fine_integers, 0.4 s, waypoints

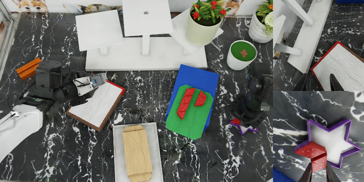R 277 -325 28, -1 0 -100, -75 -66 1, 25. L 372 163 108, 61 -52 -59, -79 -34 -51, 39. Camera -17 6 836, 44 1 -90, 2 -100 -1
27744,-32535,2803,28551,-12928,-168,2455,37233,16306,10841,21424,-17933,14100,3926

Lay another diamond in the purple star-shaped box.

27780,-32518,2721,28538,-12916,-180,2031,37245,16292,10851,21422,-17925,14097,3972
